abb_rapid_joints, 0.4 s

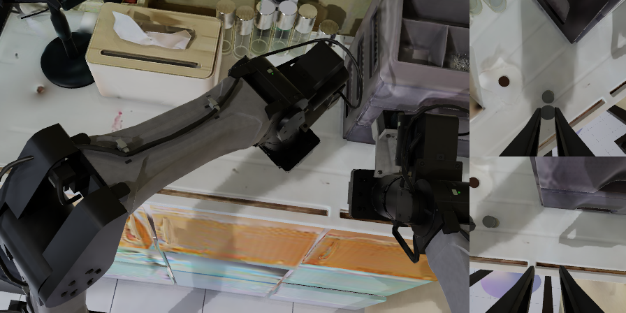R joints 4 64 48 -49 0 -1, 256 -197 65, 40 4 -92, 9 -100 0, 39. L joints -42 107 87 -51 0 -1, 317 -63 58, 24 -21 -95, -66 -75 0, 22. Camera 2 12 706, 40 0 -92, 12 -99 6
T_ROB_R: MoveAbsJ [3.9,64.4,48.0,-49.2,0.2,-1.0], vmax, fine, tool0;
T_ROB_R: g_MoveTo 39.0;
T_ROB_L: MoveAbsJ [-42.5,107.0,87.4,-51.5,0.1,-1.4], vmax, fine, tool0;
T_ROB_L: g_MoveTo 22.0;

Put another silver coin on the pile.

T_ROB_R: g_MoveTo 39.7;
T_ROB_L: MoveAbsJ [-42.2,108.7,85.6,-47.4,0.6,-1.3], vmax, fine, tool0;
T_ROB_L: g_MoveTo 15.3;
